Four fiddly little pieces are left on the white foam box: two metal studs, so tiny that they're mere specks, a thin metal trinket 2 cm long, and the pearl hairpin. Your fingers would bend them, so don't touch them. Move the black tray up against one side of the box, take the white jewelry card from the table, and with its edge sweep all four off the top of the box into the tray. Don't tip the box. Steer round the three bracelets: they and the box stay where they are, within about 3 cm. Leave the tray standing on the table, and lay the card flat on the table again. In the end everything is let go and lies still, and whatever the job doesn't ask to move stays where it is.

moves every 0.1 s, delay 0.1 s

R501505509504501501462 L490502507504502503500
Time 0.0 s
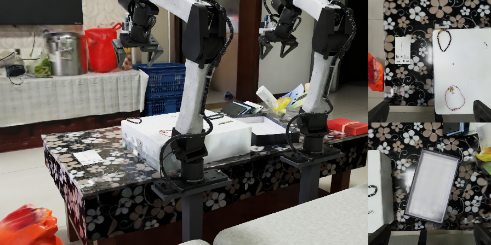C515 R584532605479588542588499547094 L462532538477588541587500550094

R502509518507502502462 L481505515509503507500
R506520525510504503481 L469514519513504509500
R511522529514506504500 L462517521517505512500
R515530532516508505500 L454520521520505515500
R517535536518508505500 L448522523522506518500
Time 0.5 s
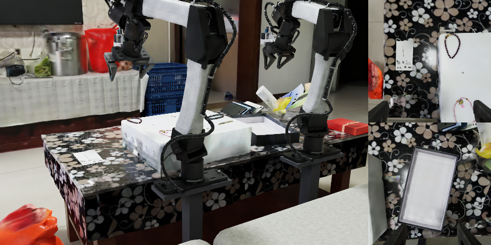C515 R588547610481588544591499541058 L452545540474585545586499550094

R519542539518509505500 L444527523523506519500
R520545541518509505500 L442528523523505519500
R519544540517509505500 L440529523522505520500
R518543539516508505500 L438530524521505519500
R512539535514506505500 L439538522519505518500
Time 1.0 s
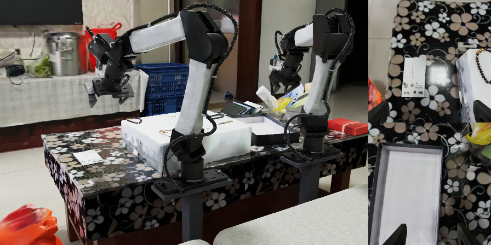C515 R598574618487584553596497527058 L433568543465573559586500551094

R508540531511505504500 L442540519518505517500
R503537527510503504500 L455544515515504514500
R500535526510502504500 L466546512512503512500
R499534522508502503500 L481542509508503509500
R498533518506501503500 L490538507505503506500
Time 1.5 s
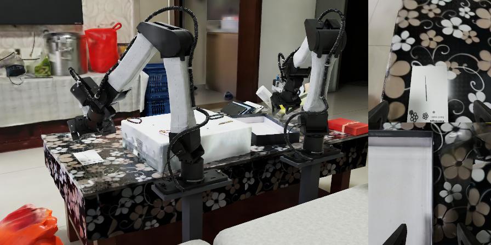C515 R601596623489583555597498523058 L420596544463566565586498551094

R497527511503501503500 L495527504504503504500
R497522506501500503500 L499521503503502502500
R497510505 L499510502503502502500
R497503505502500503500 L499503503503502502500
R497498505502500503500 L498498503503502502500
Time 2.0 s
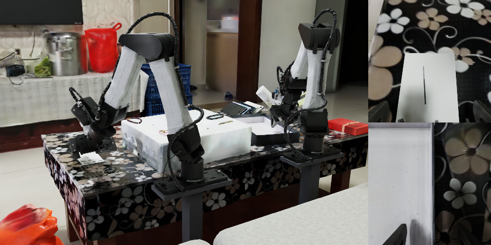C515 R601605624489584553597499523058 L420606544463567565586497551094

R497498504502500503500 L498498503503502502500
R497499503 L499499502502502502500
R497499503 L499499502502502501500
R498499503 L500499502502502501500
R497500502 L500499502502502501500
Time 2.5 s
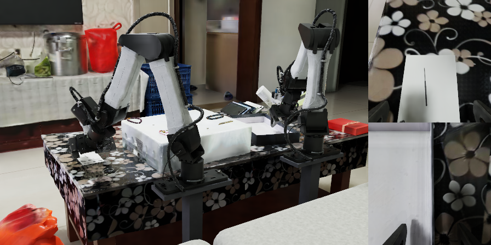C515 R601605624489583554597499523058 L420606544463566565586498551094

R497500502 L500499502502502501500
R498500502 L500499502502502501500
R498500502 L500499502502502501500
R497500501 L500500502502502501500
R498500502
R498500502
R498500502
R498500502
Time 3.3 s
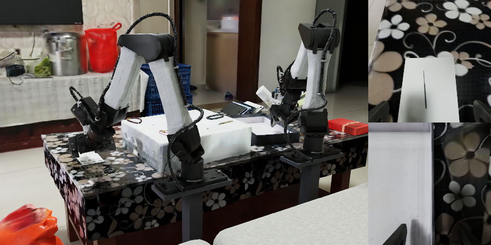C515 R601605624488583554597499523058 L420605545463564567587498550094

R498500502
R498500501
hold
hold
hold
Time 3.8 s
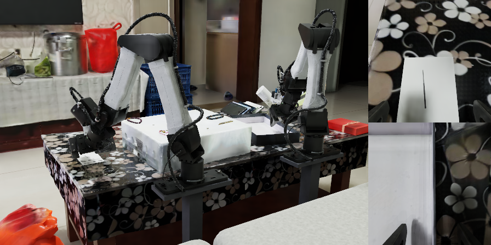C515 R600605625487583555597500523058 L420606545463564567587498550094

hold
R500501500500500500460 L499503498
R500501500500500500460 L498506496
R501500500500500500463 L499508496
R500500500500500500482 L500508498
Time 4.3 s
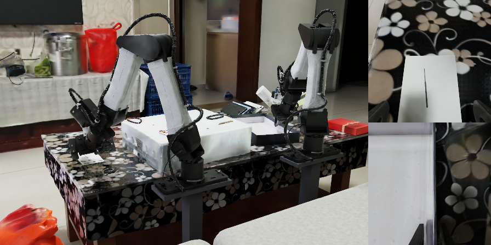C515 R600605625486582555597501523012 L420607544463565567587497550094

L500506500
L500505501
L501505500
L502505500
L503505499
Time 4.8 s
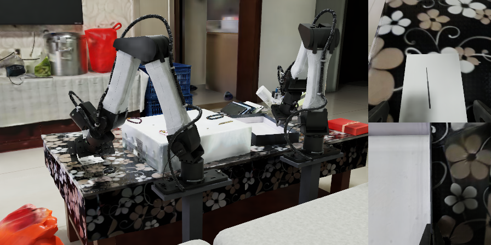C515 R600605625486582555597501523003 L419608544462563568587499549094

L503505499
L503505499
L503505499
L503505499
L503505499
L503505499
L503505499
L503505499
L503504499
L503504499
L503504499
L503504499
L503504499
L503504499
L503505498
L503504499
L503504499
L503504499
L503504499
L503504499
L503504499
L503504498
R497498499 L503504498499500499461
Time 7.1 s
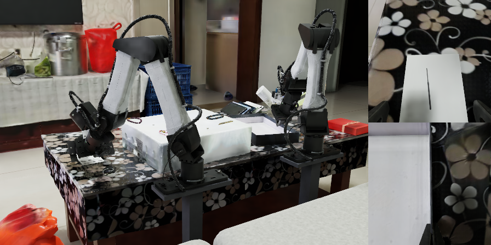C515 R600605625486582555597501523003 L419608544462563568587499549094

R493495498 L503504498498500499461
R485493496500497500499 L503504499499500499480
R477492495500494500499 L503504498499499499483
R471492494500490500499 L503494498498500498483
R471492494500488500499 L503484498498500498483
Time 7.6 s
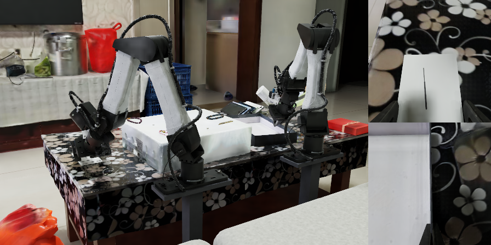C515 R596605624485583554596500526003 L419608544462563568587499549072

R471492495500486500499 L508465498493505498490
R470492496500484500499 L512447498489511499490
R468493496500483500499 L517430499482518501490
R468493496501483501499 L520418501478525504490
R471493497501486501499 L526415501475529504490
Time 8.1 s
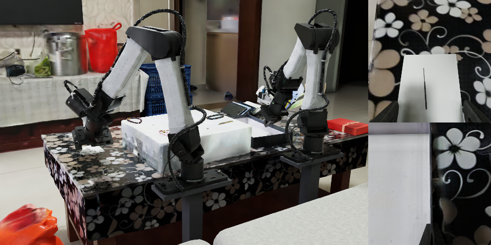C515 R586605622477583551591500540003 L422597543473573563591499541073

R475494497501489501499 L534420496472531503490
R477495497501492501499 L545432490469531501490
R479495496501495501499 L553440486468531500490
R482496497501497501499 L566457485467531500490
R487498498 L573470483467531500490
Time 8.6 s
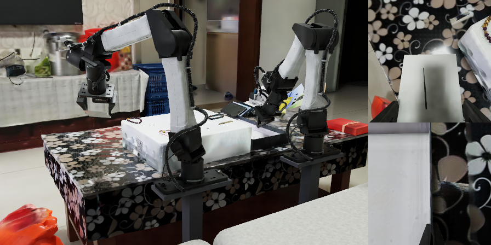C515 R577605619471583547586501552003 L434567548492590542600509499073

R493500500 L578483482467530500490
R498503502 L576483480468529502490
R499502503 L563483482474525505490
R500502503 L551485483479521506490
R500502503 L528491484487513506490
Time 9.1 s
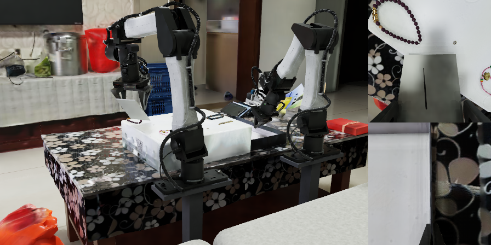C515 R575605618470583546585501552003 L464568546507600505591496459073

R500502503 L512497486493507506490
R500502503 L502496488497502506490
R500502503 L500494490499501506490
R500502503 L497489495502501506490
R500502503 L498488496503501506490
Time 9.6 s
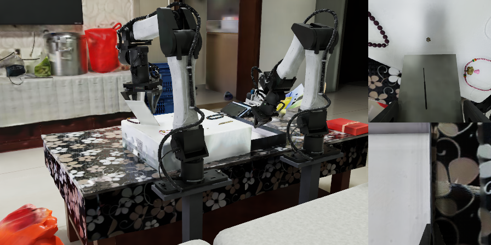C515 R575605618470583546585501552003 L467570544506600496589493455073

R500502503 L498488496503501505490
R500502503 L498488496503501505490
R500502503 L498487497503501506490
R500502503 L498487497503501506490
R500502503 L498487497503501505490
R500502503 L498487497503501505490
R500502503 L498487497503501505490
R500502503 L498487497504501505490
R500502503 L498487497503501505490
R500502503 L498487497503501505490
R500502503 L498487497503501505490
R500502503 L498487497503501505490
R500502503 L498487497503501505490
R500502503 L499487497503501505490
R500502503 L499489498503501504490
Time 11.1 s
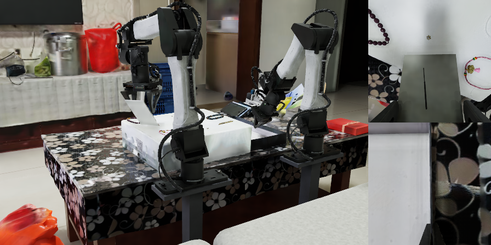C515 R575605618470583546585501552003 L467569543504600497589495455073

R500502503 L500494499502501502490
R500502503
R500502503
R500502503
R500502503 L501503499
R500502503 L502509498
R500502503 L503515498
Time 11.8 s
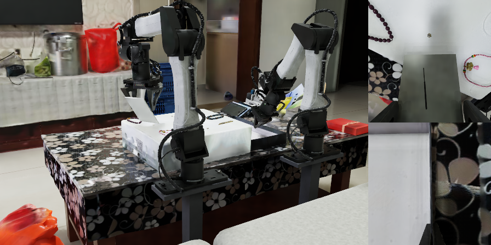C515 R575605618470583546585501552003 L468568542503600498589497454073

R500502503 L501517501
R500502503 L500511510503501503490
R500502503 L501505517504501503490
R500502503 L504503525504500503490
R500502503 L507504530503499502490
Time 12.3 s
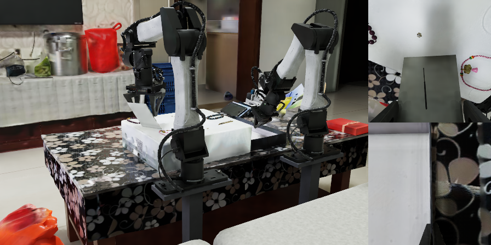C515 R575605618470583546585501552003 L470572542503600496588496452073

R500502503 L509505539503497501490
R500502503 L510505548503496500490
R500502503 L510507554504499500490
R500502503 L512508555504502499490
R500502503 L511508549504503499490
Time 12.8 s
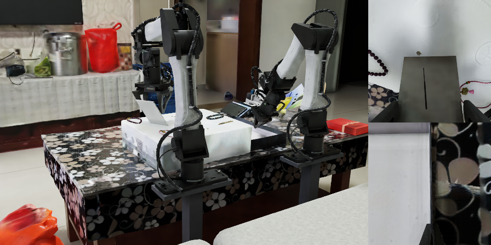C515 R575605618470583546585501552003 L476572555501600498586498448073

R500502503 L512508550504509498490
R500502503 L514508551503514497490
R500502503 L512509542503513497490
R500502503 L513509536501517496490
R500502503 L515509531500520496490
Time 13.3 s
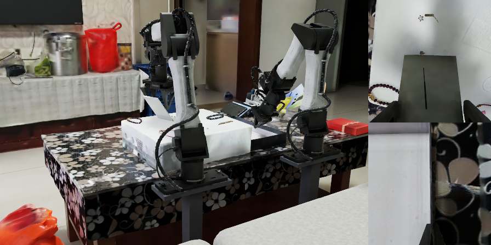C515 R575605618470583546585501552003 L479572569500600501578501438073

R500502503 L518510535500525495490
R500502503 L521513532500527494490
R500502503 L528513531499526493490
R500502503 L535514532499524492490
R500502503 L535514528499519492490
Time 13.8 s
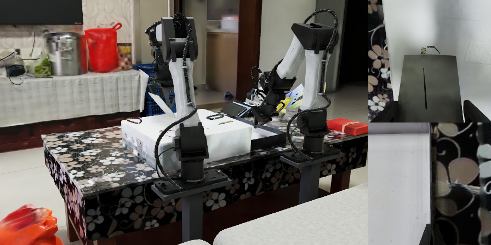C515 R575605618470583546585501552003 L484572580501600504557502418073

R500502503 L540515525499513492490
R500502503 L543515522499507491490
R500502503 L541516521498504491490
R500502503 L545517521499498489490
R500502503 L547518520500491488490
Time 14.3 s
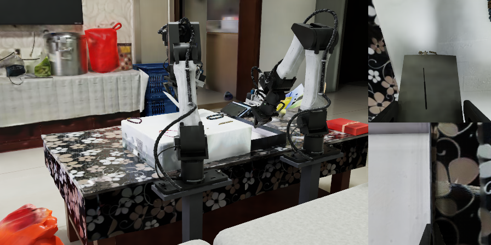C515 R575605618470583546585501552003 L497572589506600506543503410073

R500502503 L545518519500488488490
R500502503 L547519523502482488490
R500502503 L547521525503477488490
R500502503 L544522527504474488490
R500502503 L543520528505473488490
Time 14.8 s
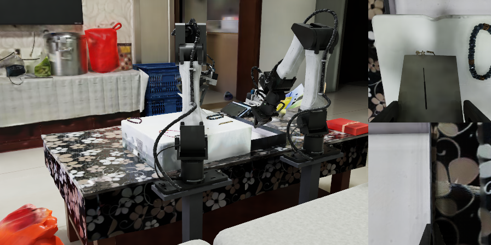C515 R575605618470583546585501552003 L511574592513599509556500417073

R500502503 L546517538508480487490
R500502503 L549515546510488485490
R500502503 L542514545510493486490
R500502503 L523503532507495489490
R500502503 L508487520505495492490
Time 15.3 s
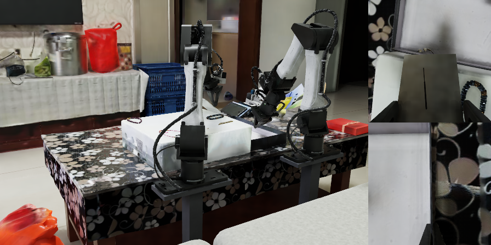C515 R575605618470583546585501552003 L525576599520596518569499428073

R500502503 L495479506503497495490
R500502503 L486480492500498497490
R500502503 L482487482497498498490
R500502503 L478483473497499499490
R500502503 L478481466498500500490
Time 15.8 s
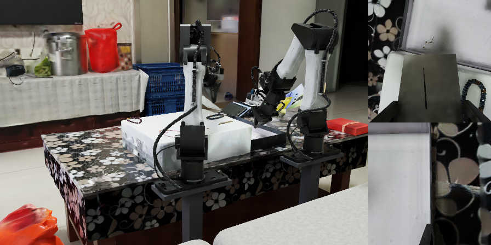C515 R575605618470583546585501552003 L521572598520596519571499430073

R500502503 L479482464
R500502503 L480487462499501500490
R500502503 L480492462499502501490
R500502503 L480496462
R500502503 L485499475
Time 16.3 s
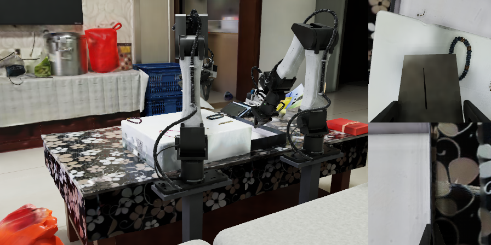C515 R575605618470583546585501552003 L514567583519597515571497429073

R500502503 L484497476501501501490
R500502503 L483497474501501501490
R500502503 L480498466500502502490
R500502503 L484496477
R500502503 L485496476
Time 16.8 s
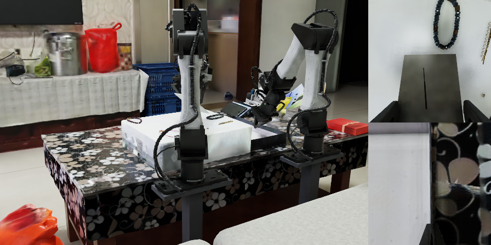C515 R575605618470583546585501552003 L508567570518598513570497429073

R500502503 L486499471500502502490
R500502503 L483502462
R500502503 L487499474
R500502503 L491500471499501502490
R500502503 L496503466497502503490
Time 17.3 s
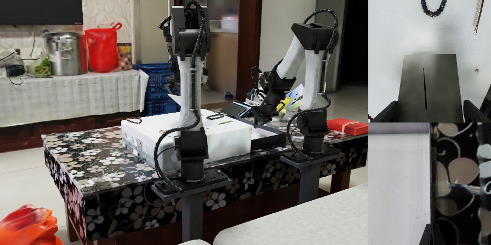C515 R575605618470583546585501552003 L503566557515598513569499428073

R500502503 L497507460495502504490
R500502503 L500504461495501504490
R500502502 L503504467496501504490
R500502503 L505507472495500504490
R500502503 L506509476495500503490
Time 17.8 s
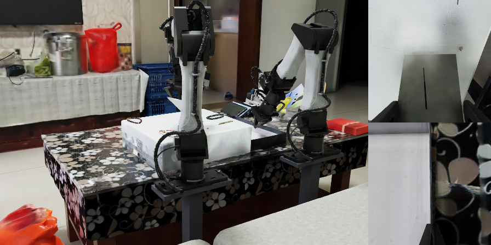C515 R575605618470583546585501552003 L503567544511599509567500426073

R500502503 L505507481496499503490
R500502503 L504506485497498502490
R500502503 L504505487497498502490
R500502503 L505506488497498501490
R500502503 L505507489497498501490
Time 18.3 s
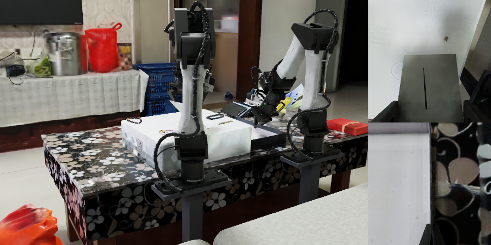C515 R575605618470583546585501552003 L505570538508600506566500425073

R500502503 L505507489497498501490
R500502503 L505507490497498501490
R500502503 L503506493498497501490
R500502503 L502505495499497501490
R500502503 L501505498499497501490
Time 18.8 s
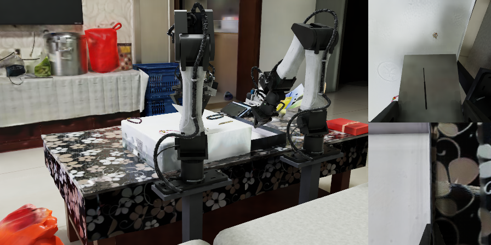C515 R575605618470583546585501552003 L506572534506600503566498425073

R500502502 L501505499
R500502503 L501506501
R500502503 L500500500500500500490
R500502503 L500500500
R500502503
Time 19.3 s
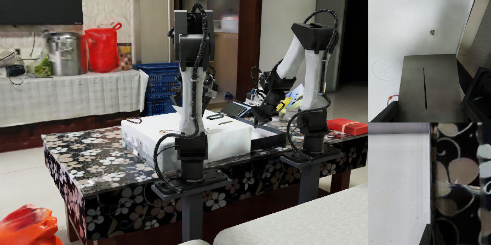C515 R575605618470583546585501552003 L506573533506600502566498425073

R500502503
R500502503
R500502503
R500502503
R500502503
R500502503
R500502503
R500502503
R500502503
R500502502 L501501504499499501490
R500502503 L503503506498497502490
R500502503 L506503510498498502490
R500502503 L509503513
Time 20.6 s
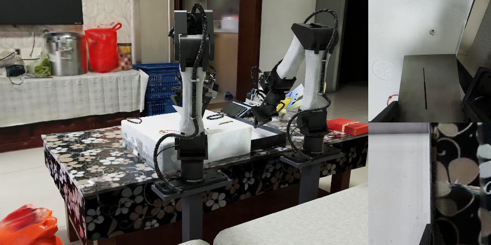C515 R575605618470583547585501552003 L507573533504600502566499425073

R500502503 L514503519499497499490
R500502503 L519503524500497498490
R500502503 L526502530501497496490
R500502502 L532502536503497495490
R500502502 L536502542504496494490
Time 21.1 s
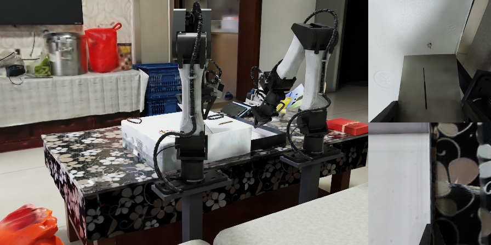C515 R575605618470583547585501552003 L511572536503600500564498424073

R500502503 L540502547506496493490
R500502502 L537501545507496493490
R500502502 L539502547508497491490
R500502502 L541502548509498490490
R500502503 L538502546508499490490
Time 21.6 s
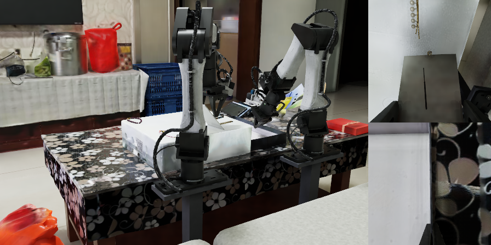C515 R575605618470583547585501552003 L522573546505600501564498423073

R500502502 L541502546509498489490
R500502502 L543503546509497489490
R500502502 L540503543509497490490
R500502502 L542504544509498488490
R500502503 L543505545510498487490
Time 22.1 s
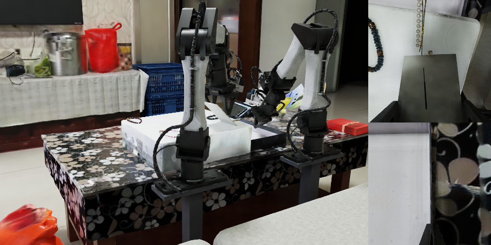C515 R575605618470583547585501552003 L533574557512599508563499422073

R500502502 L541505543509498487490
R500502502 L543499544510498487490
R500502502 L545493545510498487490
R500502502 L541491541509498488490
R500502502 L521477523505498492490
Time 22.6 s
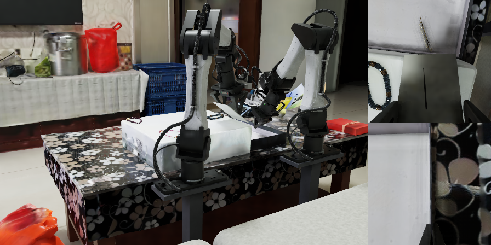C515 R575605618470583547585501552003 L544575567521596516563499422073

R500502502 L501467505501498497490
R500502503 L491465496498498499490
R500502503 L486469488495499501490
R500502502 L488479489496499501490
R500502502 L492484493
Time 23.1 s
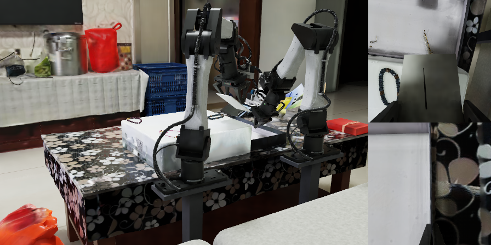C515 R575605618470583547585501552003 L545566569522596517563499423073

R500502502 L497488498
R500502503 L499488501
R500502503 L500500500500500500490
R500502502 L500500500
R500502502
R500502502
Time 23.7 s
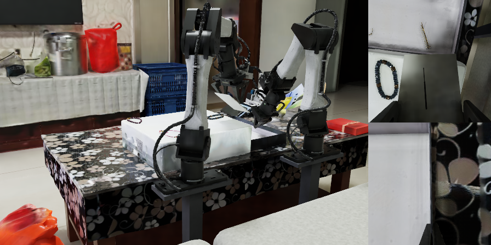C515 R575605618470583547585501552003 L544567567521597514563497423073

R500502502 L499498501
R500502502 L499498501
R500502503 L499498501
R500502502 L500498501
R500502502
R500502502
R500502502 L499498501
R500502502 L499498501
R500502502
R500502502
R500502502
R500502502
R500502502
R500502502
R500502503
R500502502502501500540 L491496500502498500490
R500502502502501500540 L481494499504496499490
R501493500502501500533 L464491494505492499490
R502481500502501500510 L452489492507490499490
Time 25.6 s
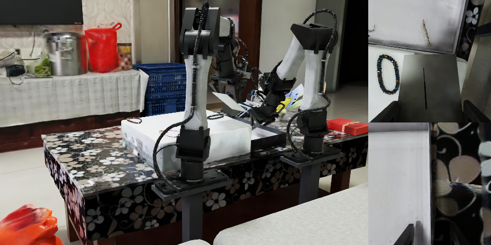C515 R575606618470584546586502552045 L538565565520597516566498425073

R504464497502501500505 L440486492510488498490
R506448494 L433484492512486498490
R514436498503501500500 L428485494514485497490
R522434500 L428487496515485496490
R532441498 L428492498516485495490
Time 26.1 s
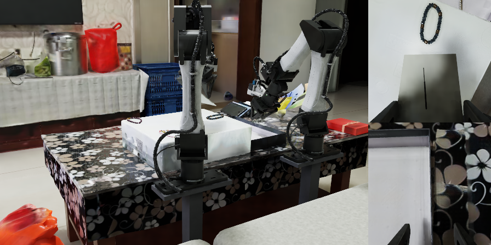C515 R577592618470582550586501551050 L511559558515594531582506443073

R536446495497498499500 L428496500517485495490
R531452492497496499500 L427500501518484496490
R526455491498494499500 L426501503520483497490
R516464490498493499500 L423502503521483498490
R511470490499494500500 L420501503521482499490
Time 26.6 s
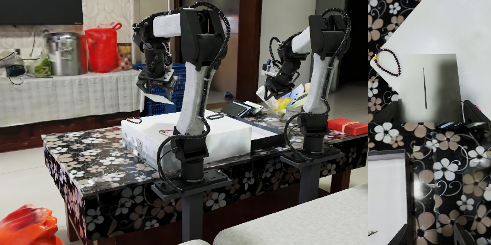C515 R590575621473582550588501547050 L477560551504588548596509475073

R504479490500494500500 L416499503522481500490
R501485491500495500500 L413501504521481500490
R499487493501496500500 L408508505521479501490
R499485496502497501500 L405513505522478502490
R499484497503497501500 L412526507524477503490
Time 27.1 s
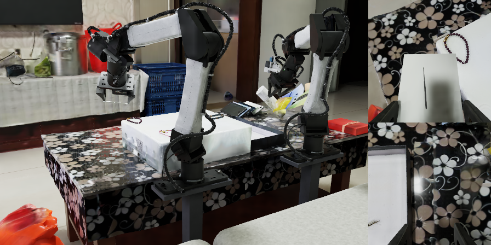C515 R592572619472584546587502549050 L442562545484576562599512511073

R500484498503497501500 L419537509524476504490
R500484499504497500500 L440554511522479503490
R500484499504498500500 L454561513520481503490
R500484499504498500500 L467557512516485502490
R500484499504498500500 L473551510513487502490
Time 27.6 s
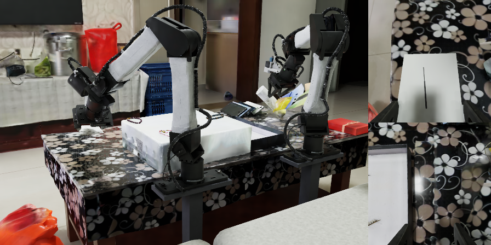C515 R592572619471584546587502550050 L422590543467567567591502542073

R500484499504498500500 L478538508510491503490
R500484499504498500500 L484533506507494503490
R500484499504498500500 L490530504504497501490
R500485499503498500500 L495530502502498499490
R500488499502498501500 L496522502
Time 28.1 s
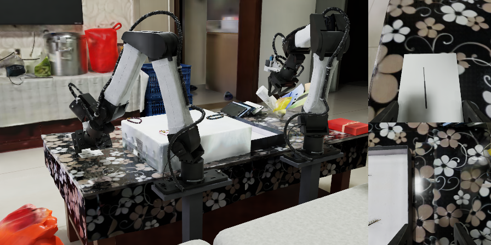C515 R592570619471583547586501550050 L420603544464565567588499548073

R500495499 L497515501502498500490
R500500498 L496509502503498501490
L496508502503498501490
L496508502
L496509502
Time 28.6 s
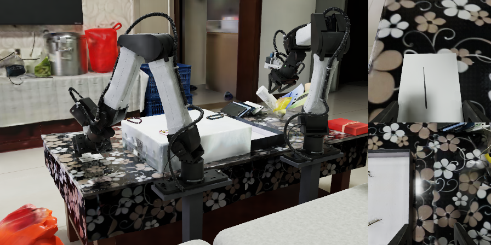C515 R592568619470583548586501551050 L420605544464565567588499548072

L497509501
L497509501
L497510501
L497510501
L497510501
L497510501
L497510501
L498508501
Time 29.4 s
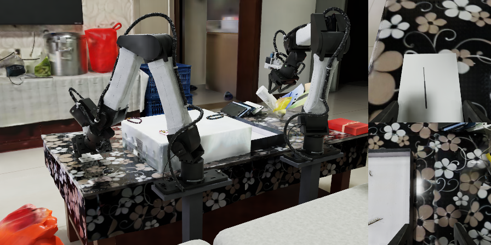C515 R592568618470583548586502552050 L420606544464564567588499548072

L498503501
L498499501
hold
hold
hold
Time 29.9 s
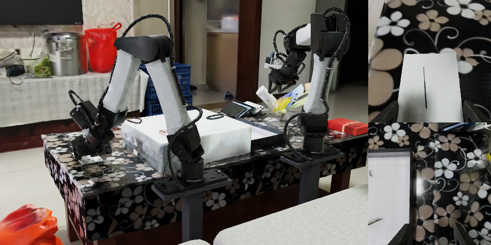C515 R592568618470583548586502552050 L419607544463564568587498549072

L500500500500500500522
L500501500500500500522
L500501500500500500517
hold
hold
